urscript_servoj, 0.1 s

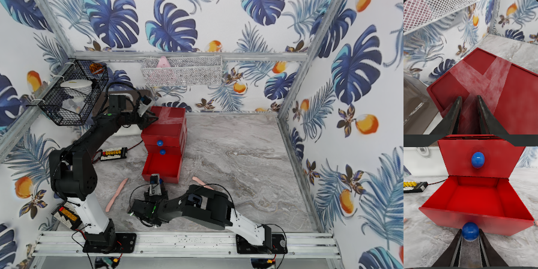R joints 79 133 82 -4 65 53, 245 140 41, 93 6 -35, 6 -100 0, 29. L joints -3 107 90 -22 41 33, 499 166 236, 55 -68 -49, -80 -59 -7, 30. Camera -120 -64 872, 63 0 -78, 0 -100 0
servoj([1.3708, 2.3264, 1.4283, -0.0630, 1.1333, 0.9211]) # right
rq_move(177) # right
servoj([-0.0482, 1.8748, 1.5750, -0.3893, 0.7152, 0.5683]) # left
rq_move(174) # left

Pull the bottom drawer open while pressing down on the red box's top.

servoj([1.4289, 2.2962, 1.4187, -0.2165, 1.1312, 1.0595]) # right
rq_move(255) # right
servoj([-0.0481, 1.8848, 1.5720, -0.4891, 0.6598, 0.5668]) # left
rq_move(172) # left
